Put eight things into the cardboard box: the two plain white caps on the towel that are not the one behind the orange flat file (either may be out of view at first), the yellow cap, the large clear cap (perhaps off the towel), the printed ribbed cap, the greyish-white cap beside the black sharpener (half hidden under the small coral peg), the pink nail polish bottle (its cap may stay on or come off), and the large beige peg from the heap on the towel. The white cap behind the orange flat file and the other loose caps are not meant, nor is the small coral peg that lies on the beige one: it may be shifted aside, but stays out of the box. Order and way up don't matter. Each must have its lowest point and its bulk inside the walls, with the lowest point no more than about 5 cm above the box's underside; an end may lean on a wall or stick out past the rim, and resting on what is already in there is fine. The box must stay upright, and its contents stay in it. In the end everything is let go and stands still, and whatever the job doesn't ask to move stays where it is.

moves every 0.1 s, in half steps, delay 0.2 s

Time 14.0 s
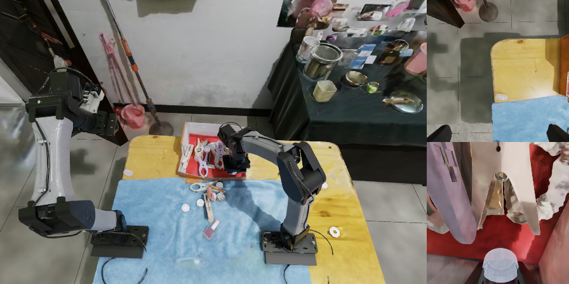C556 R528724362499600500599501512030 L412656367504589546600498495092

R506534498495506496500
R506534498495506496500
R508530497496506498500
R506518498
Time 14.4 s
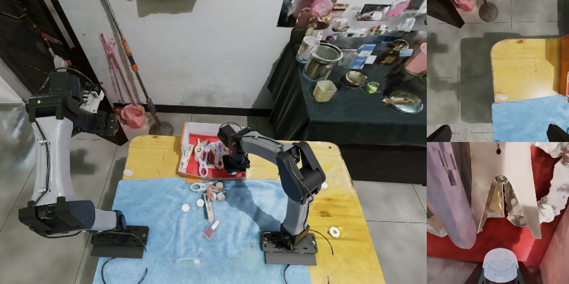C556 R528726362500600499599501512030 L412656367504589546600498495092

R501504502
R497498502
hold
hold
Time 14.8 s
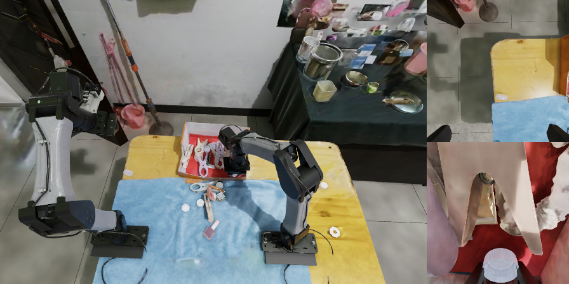C556 R529729362500600499600500509030 L412656367504589546600498495092

hold
R499498498500500500514
R499498498500500500511
R499498498500500500506
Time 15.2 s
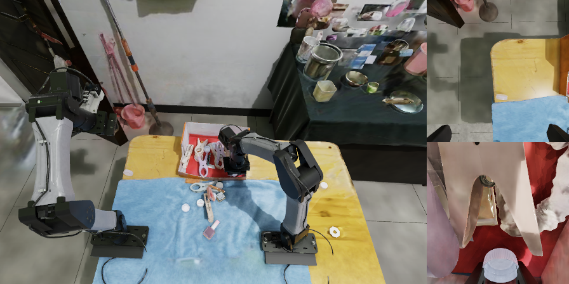C556 R529729362500600499600500509034 L412656367504589546600498495092

hold
hold
hold
hold
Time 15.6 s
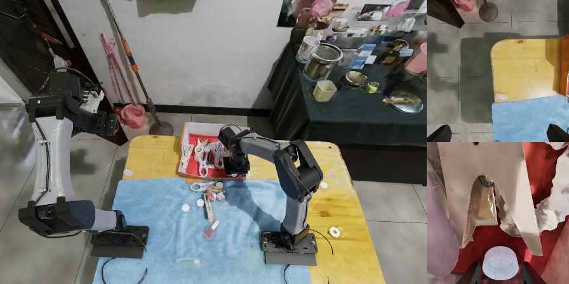C556 R529729362500600499600500509041 L412656367504589546600498495092

R500466500
R501432502
R491396484500498500500
R482366466
R476392435500494500500
R471432412498492497500
R474470399494494495500
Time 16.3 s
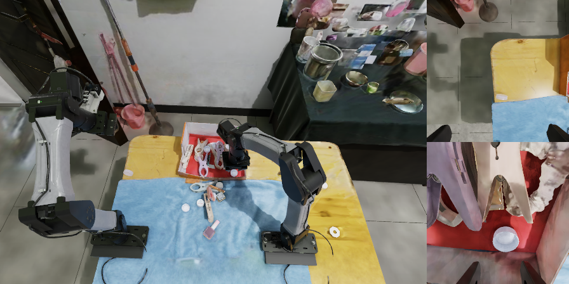C556 R525715361498600501599502510041 L412656367504589546600498495092

R485488421494498495500
R489492423496500495500
R482488423499500498500
R475486414502498499500
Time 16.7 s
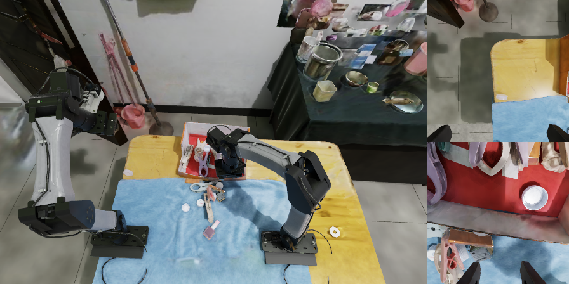C556 R519712348500600499599500515041 L412656367504589546600498495092

R478486431
R481488434502500499506
R481490432502500499506
R475490421502498499500
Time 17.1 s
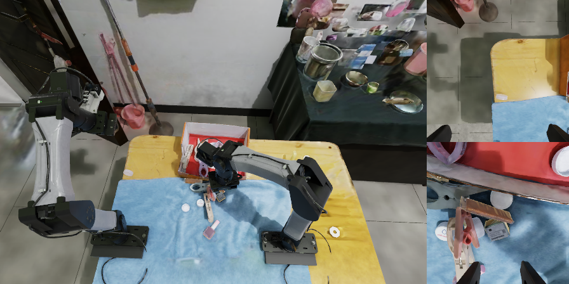C556 R514712336500600499598500518043 L412656367504589546600498495092

R481488434
R480488437500500500500
R481488434500502500500
R475490424502500499500
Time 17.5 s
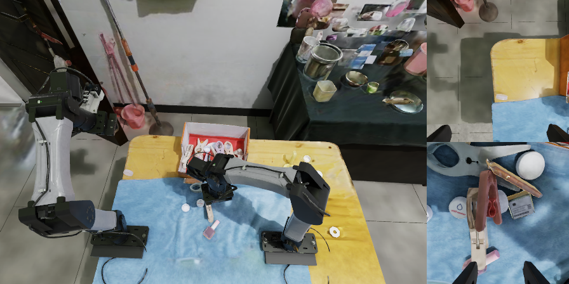C556 R508712325501600498598500522046 L412656367504589546600498495092

R478490434
R477488437501500502500
R473490438501500502500
R464490429
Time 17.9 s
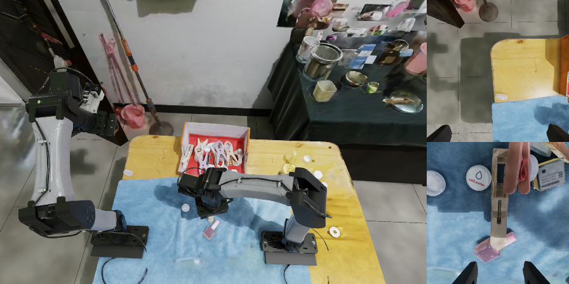C556 R504712313501600498597500525046 L412656367504589546600498495092

R465490441503498500500
R465494441502500499505
R466496438500500497505
R463496428
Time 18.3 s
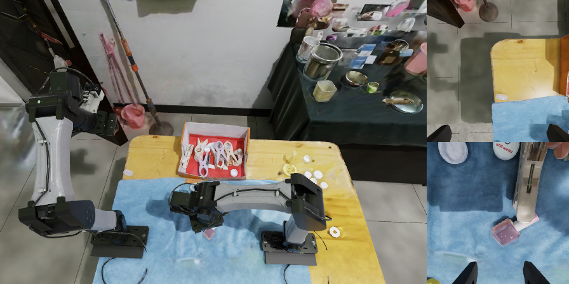C556 R499711302499600499596501527048 L412656367504589546600498495092

R473496440502498496500
R477498440501500494500
R476498438501500494500
R470498427501498494500
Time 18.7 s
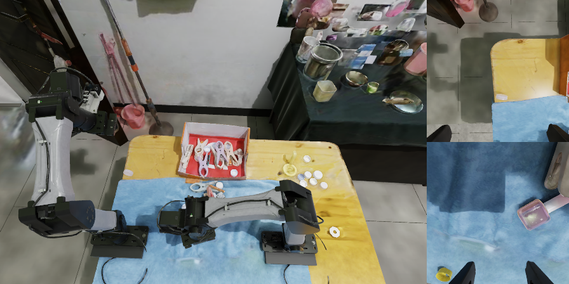C556 R492711292498600499595502530051 L412656367504589546600498495092

R479498438501496494500
R480498440502498493500
R479498438502498493500
R472500426502496493500
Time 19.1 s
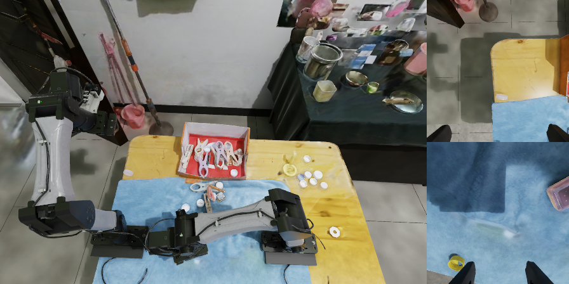C556 R487711281498600498595503532051 L412656367504589546600498495092

R483502440502496493500
R484502442504498492506
R483500440504498492506
R474500429504496492500
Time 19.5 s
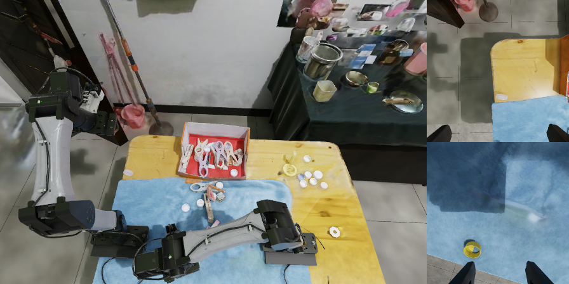C556 R481712269498600498593503535053 L412656367504589546600498495092

R485502441504496492500
R494526452506498491500
R498542467506500491500
R493552468506498491500
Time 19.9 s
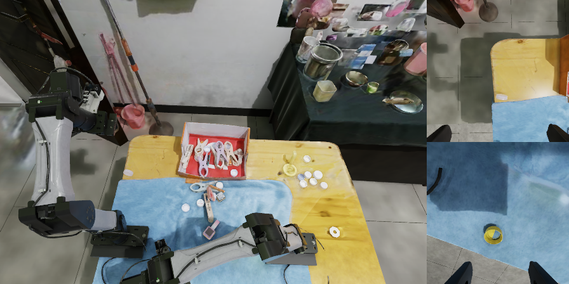C556 R475712258497600497592504538056 L412656367504589546600498495092

R490548467505498494500
R489528476
R491524484
R490522493
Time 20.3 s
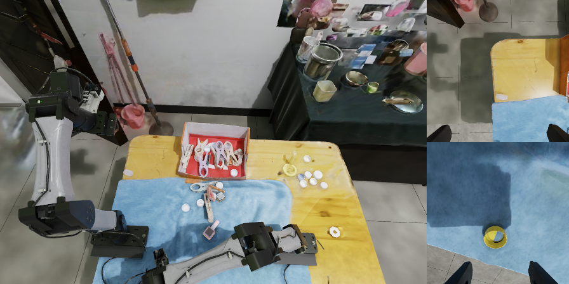C556 R475720253502600499592498539056 L412656367504589546600498495092

R491528494
R498534497
R502540499
R503540500
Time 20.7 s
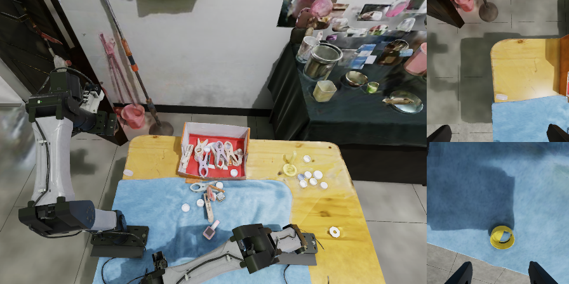C556 R474721253500600498592501538056 L412656367504589546600498495092

R502538499
R503538500
R504534499
R504528499
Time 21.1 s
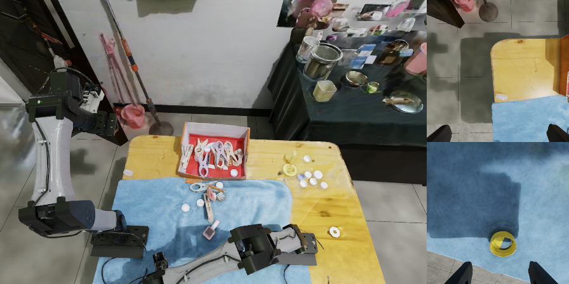C556 R474724252499600498592501538056 L412656367504589546600498495092

R504522499
R504520499
R506520501
R506520501
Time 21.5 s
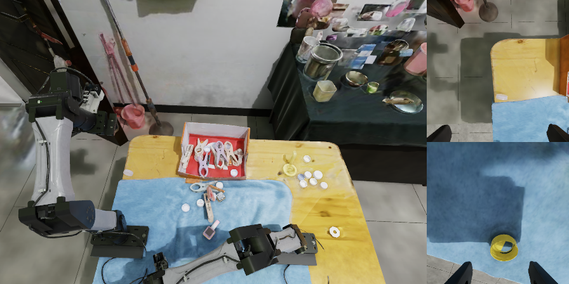C556 R473725252499600498592502538056 L412656367504589546600498495092

R506518501
R506512501
R503504500
hold
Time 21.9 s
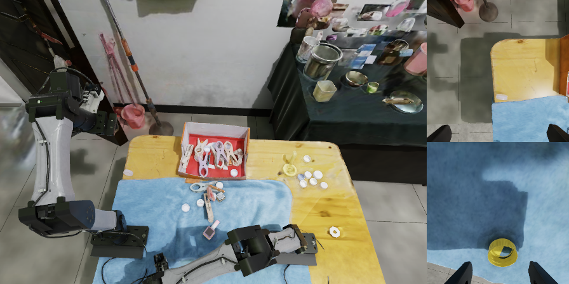C556 R474727252501600499592499538056 L412656367504589546600498495092

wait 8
R502512499
R505522496
R505528496
R502524496
R496516495
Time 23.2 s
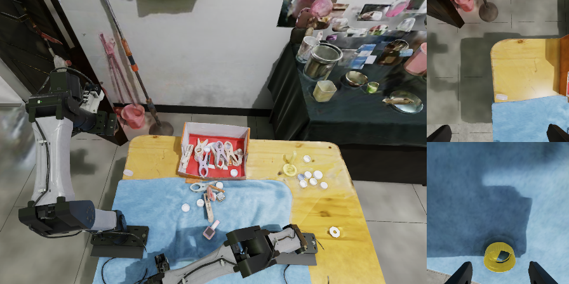C556 R475730252502600500592498539056 L412656367504589546600498495092

R496512498
R496508498
R499506498
R500506500500500500495
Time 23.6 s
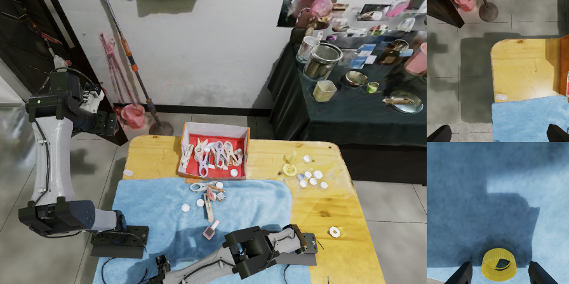C556 R475731252501600499592499539056 L412656367504589546600498495092

R500504500500500500495
R500504500500500500490
R500502500500500500490
R502502499499500498490
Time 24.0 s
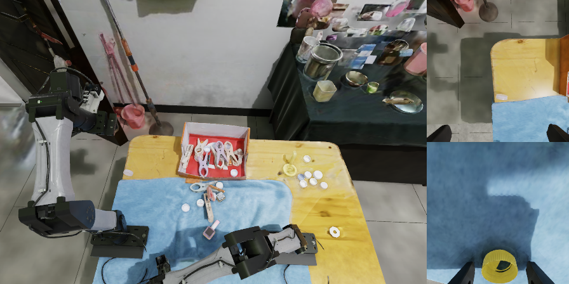C556 R475732252501600499592500539049 L412656367504589546600498495092

R502502499499500498490
R502502499499500498490
R502500499500500500490
R500498500498500501490
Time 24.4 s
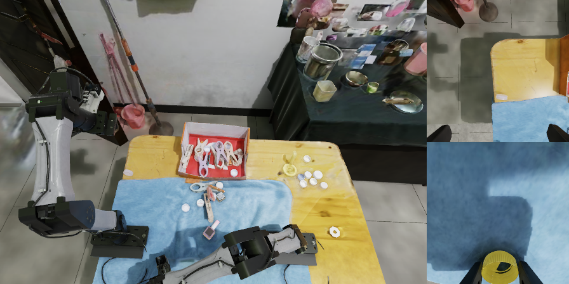C556 R475732252501600499592499539033 L412656367504589546600498495092

R500498500498500501490
R500498500500500500495
R500496500500500500495
R500460500500500500495
